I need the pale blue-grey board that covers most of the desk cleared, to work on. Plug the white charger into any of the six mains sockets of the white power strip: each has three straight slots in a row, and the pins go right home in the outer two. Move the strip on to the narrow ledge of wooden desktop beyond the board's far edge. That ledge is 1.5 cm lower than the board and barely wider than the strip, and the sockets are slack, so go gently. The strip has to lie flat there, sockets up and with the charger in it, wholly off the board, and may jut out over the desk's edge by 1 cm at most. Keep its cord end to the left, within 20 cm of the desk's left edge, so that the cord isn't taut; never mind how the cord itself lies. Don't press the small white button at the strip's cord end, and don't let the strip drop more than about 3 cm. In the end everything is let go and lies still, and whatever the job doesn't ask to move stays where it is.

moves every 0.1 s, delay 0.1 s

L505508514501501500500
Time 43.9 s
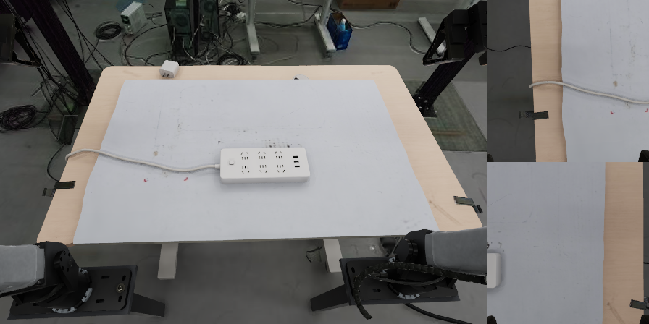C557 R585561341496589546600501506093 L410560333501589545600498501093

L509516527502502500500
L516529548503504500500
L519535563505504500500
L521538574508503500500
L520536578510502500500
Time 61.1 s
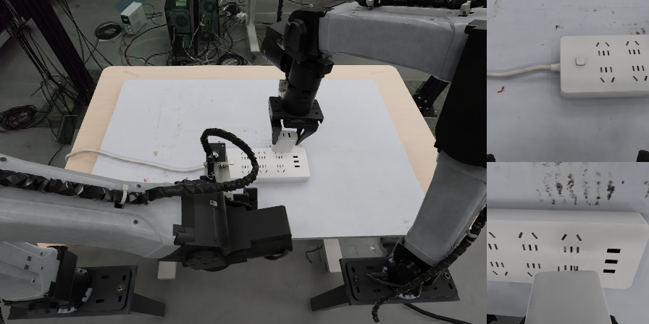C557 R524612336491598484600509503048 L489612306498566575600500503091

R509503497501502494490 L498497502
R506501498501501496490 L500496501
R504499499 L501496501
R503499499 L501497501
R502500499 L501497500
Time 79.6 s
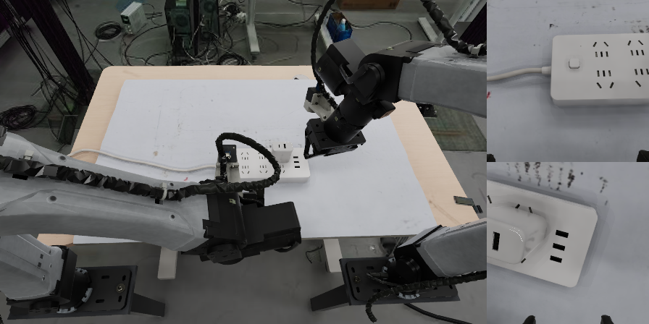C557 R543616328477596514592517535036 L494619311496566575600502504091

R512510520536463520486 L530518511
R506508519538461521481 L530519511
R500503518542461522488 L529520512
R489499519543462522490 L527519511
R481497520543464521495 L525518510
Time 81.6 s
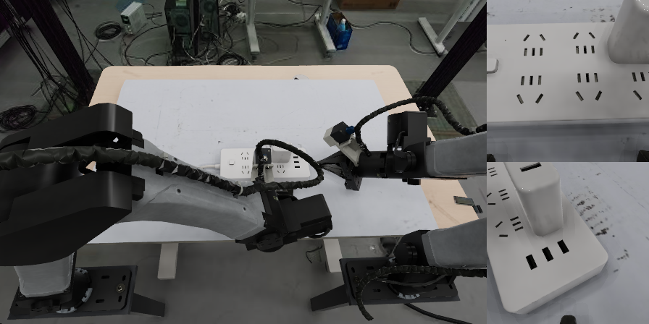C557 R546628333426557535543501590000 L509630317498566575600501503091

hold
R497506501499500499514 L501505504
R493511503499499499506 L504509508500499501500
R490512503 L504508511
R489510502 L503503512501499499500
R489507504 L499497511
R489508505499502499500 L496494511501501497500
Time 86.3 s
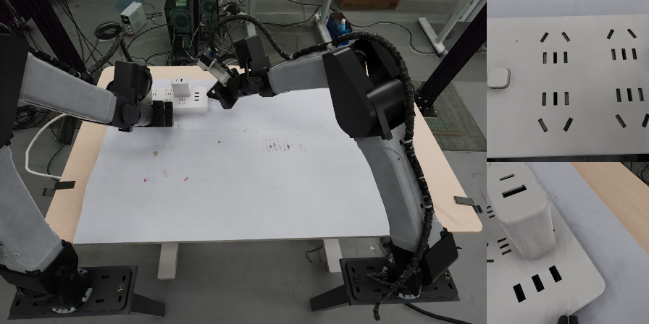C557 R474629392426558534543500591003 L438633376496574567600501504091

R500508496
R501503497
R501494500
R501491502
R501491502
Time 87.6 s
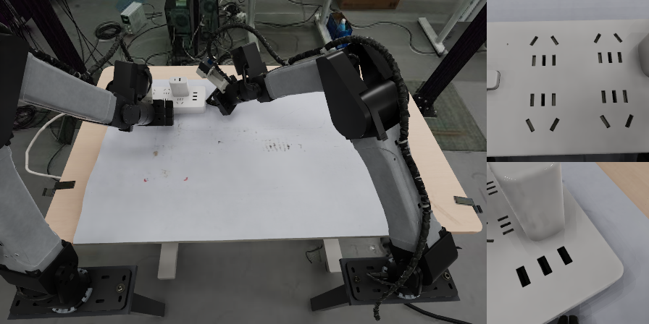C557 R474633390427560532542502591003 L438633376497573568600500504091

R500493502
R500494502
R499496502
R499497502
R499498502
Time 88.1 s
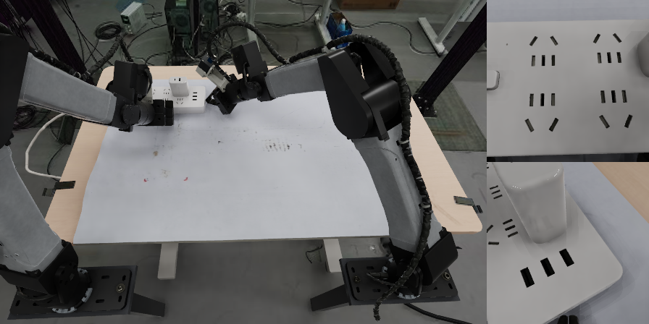C557 R474632389426560532542502591003 L438633376497573568600500504091

R500498502
R506494503502501501500 L499504501498500500500
R512490503 L499507503
R521487507 L499507508
R530488512 L499504514
R534490517 L498503518500499500500
R535493518 L496503521
R530496514498499497500 L496503522500499501500
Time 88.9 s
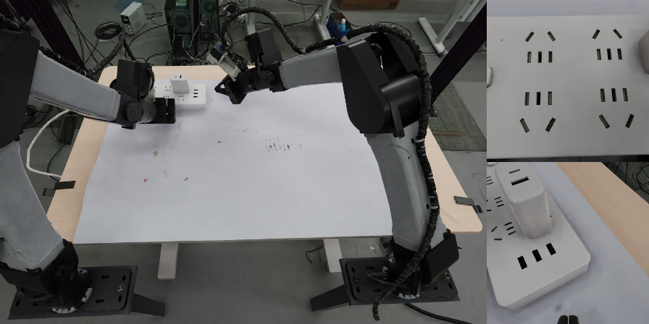C557 R484624395426557536544501590003 L439634381497573569600500504091

R525494513498498498500 L495503522
R517491510499497498500 L495503522500499501500
R513492507499498499500 L495504521500500501500
R508498503 L494504521500500501500
R504502500 L494504522500499500500
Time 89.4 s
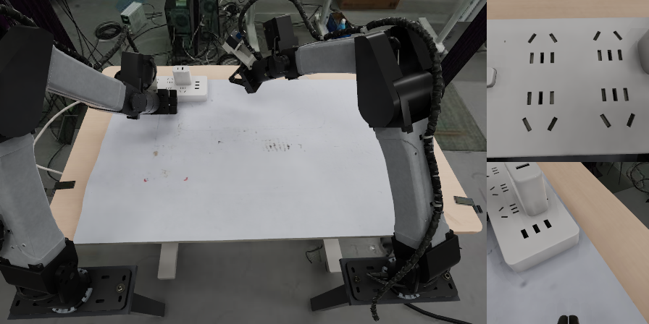C557 R491621400426557534543501590003 L439634390497571571600500504091

R502502500 L494504522500499501500
R502501501 L495504522500499501500
R502500502 L495505522500500501500
R502501502 L495505522501500501500
R502501502 L494505522
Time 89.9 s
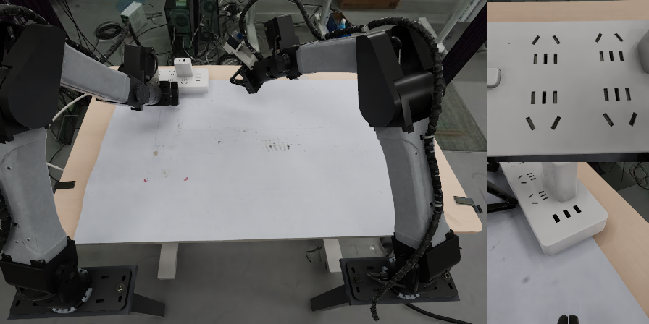C557 R491621399426558533542502591003 L438634399497568573600500504091

R502502501 L494505521501500501500
R501503501 L494505521
R501503500 L495505520501500501500
R500502500 L495504520
R500503500 L496504518500500501500
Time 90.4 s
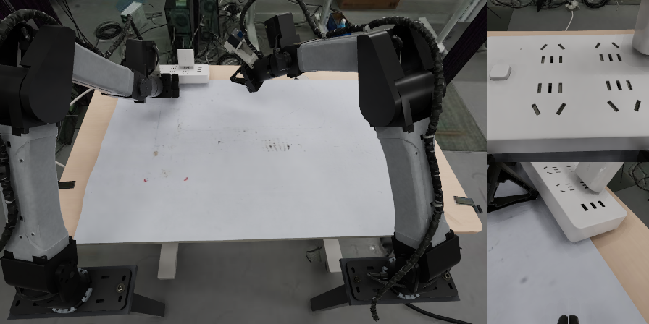C557 R492620400426558533542501591003 L438634408497565576600500504091

R500503500 L496504517500500501500
R500503500 L495503516501500501500
R500503500 L495503513
R500503500 L495502512
R500503500 L496502511500500500500
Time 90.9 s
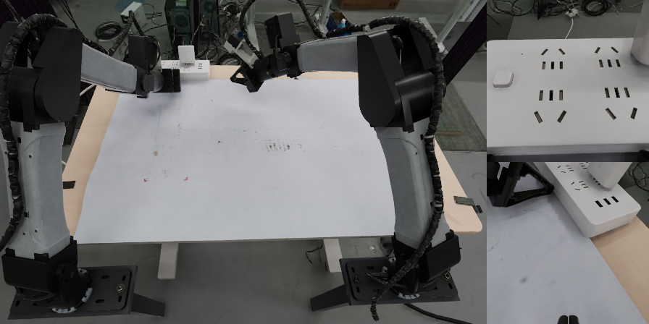C557 R492620400426558533542501591003 L437634413497563578600500504091

R500503500 L496501509
R500503500 L496501506
R500503500 L496501505
R500503500 L496502504
R500503500 L496501504
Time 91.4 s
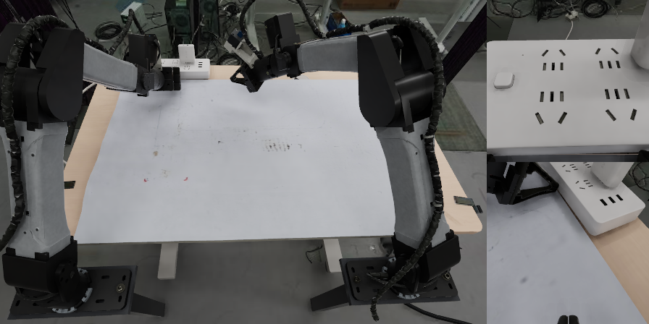C557 R492620400426558533542501591003 L437634415497563578600500504091

R500502500 L496501504
R500502500 L496501503
R500502500 L497502503
R500502500 L497502501
R500502500 L498502500
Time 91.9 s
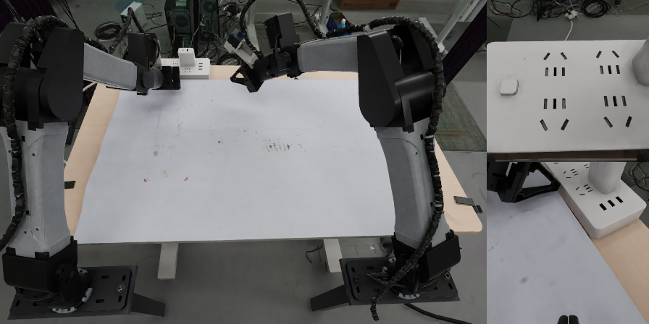C557 R492620400426558533542501591003 L437634415497563578600499504091

R500502500 L498502499
R500502500 L499502499
R500502500 L499502499
R500502500 L499501499
hold
R500502500
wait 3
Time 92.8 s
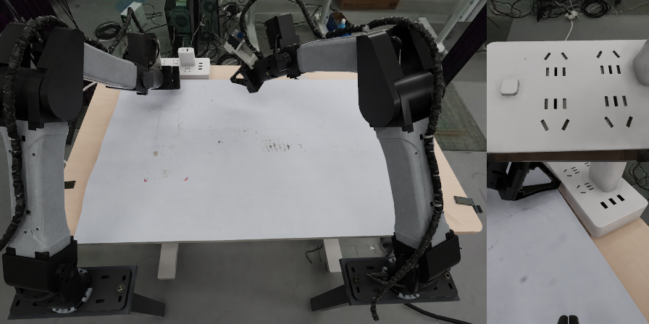C557 R492621399426558533542502591003 L437634416497563578600499504091

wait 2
L500474495505500500500
L501447490510500499500
L506439472508500499500
L512430460508500499500
L517433458507500499500
L520446457504500499500
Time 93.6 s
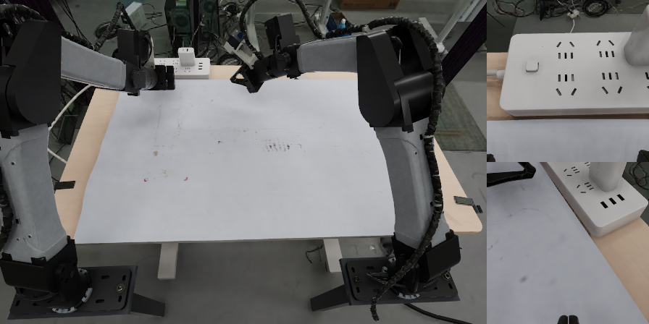C557 R492621399426558533542502591003 L436622404496562579600500504091

L520467464500500499500
L515483469498499500500
L508489481
L505489488
L504483494503498499500
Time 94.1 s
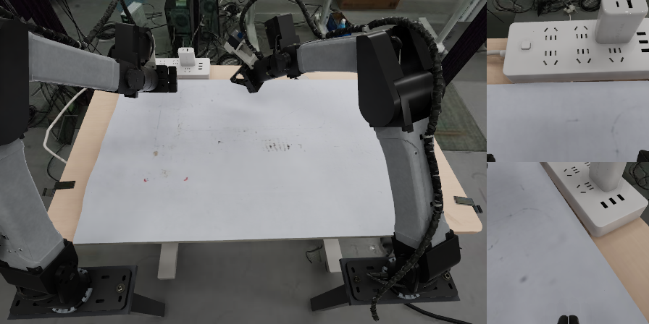C557 R492621399426558533542502591003 L440619394496566575600502503091

L505479497505499498500
L506479497505499498500
L506478498505499498500
L506480499505499499500
L504486500504500499500
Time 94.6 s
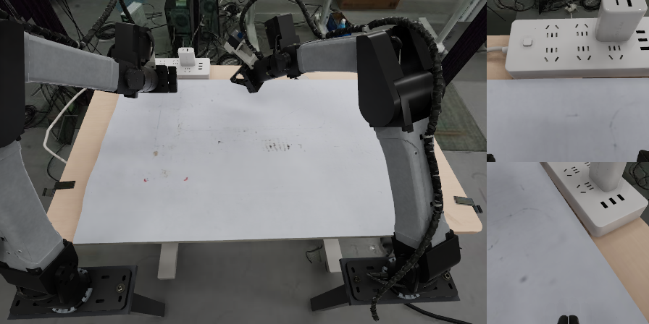C557 R492621399426558533542502591003 L441615394496564577600501504091

L501495500
hold
hold
L499500502
L499500502
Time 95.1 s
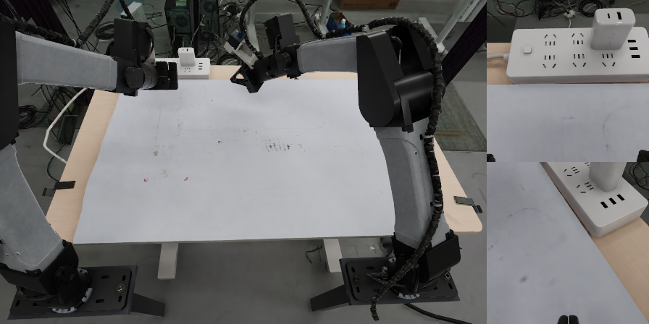C557 R492621399426558533542502591003 L442614393497563578600500504091

hold
hold
hold
L501502500
L501502500
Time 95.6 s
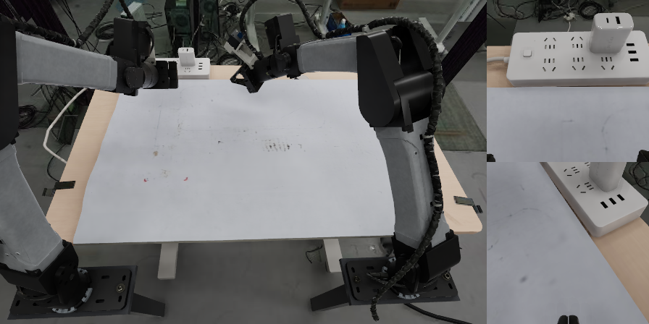C557 R492621399426558533542502591003 L442613394497562578600500504091

L501502500
L500502500
L500502500
L500502500
L501502500
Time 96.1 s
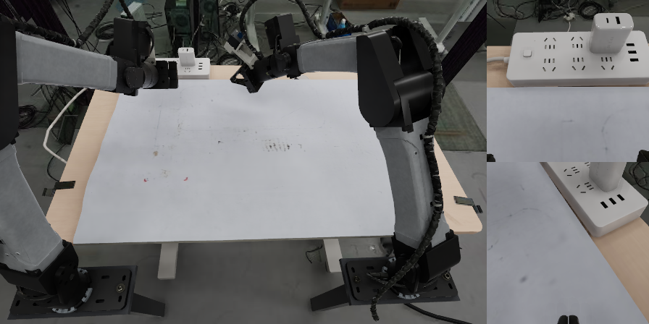C557 R492621399426558533542502591003 L442613394497562578600500504091

L501502500
L501502500
hold
hold
hold
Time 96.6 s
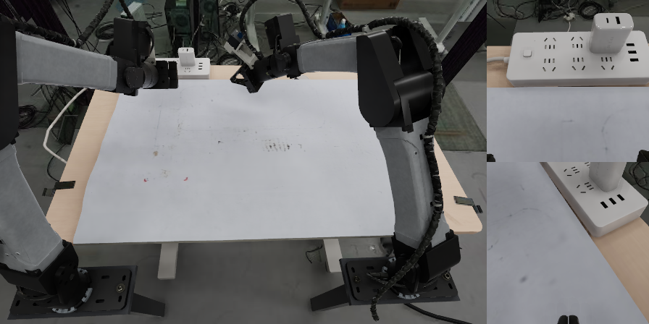C557 R492621399426558533542502591003 L442614394497562578600500504091

done
